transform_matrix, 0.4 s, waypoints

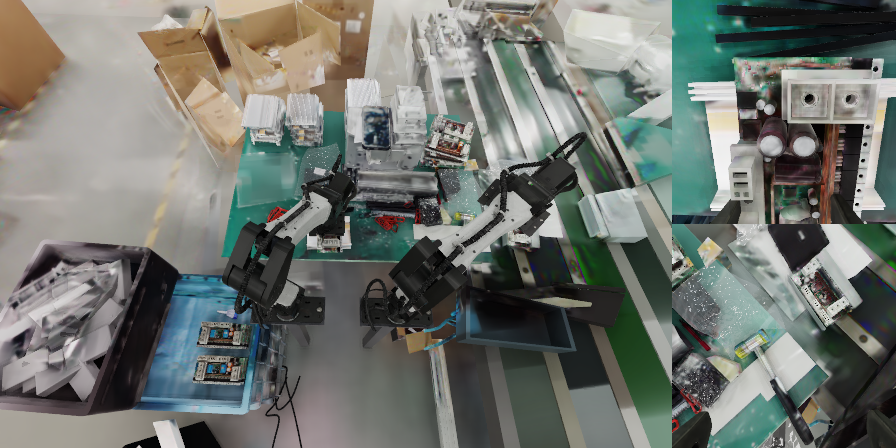R 215 -410 240, 41 -38 -83, -68 -74 0, 94. L 227 53 64, 18 1 -98, 4 -100 0, 51. Camera -185 36 905, 46 -1 -89, 2 -100 2
right matrix: 0.613 -0.676 0.409 0.215 -0.561 -0.737 -0.377 -0.410 0.556 0.002 -0.831 0.240; gripper: 0.094
left matrix: 0.983 0.044 0.181 0.227 0.043 -0.999 0.011 0.053 0.181 -0.003 -0.983 0.064; gripper: 0.051

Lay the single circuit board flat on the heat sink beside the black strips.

right matrix: 0.613 -0.676 0.410 0.215 -0.561 -0.737 -0.377 -0.410 0.556 0.001 -0.831 0.240
left matrix: 0.979 0.048 0.196 0.230 0.048 -0.999 0.008 0.053 0.196 0.002 -0.981 0.059; gripper: 0.010
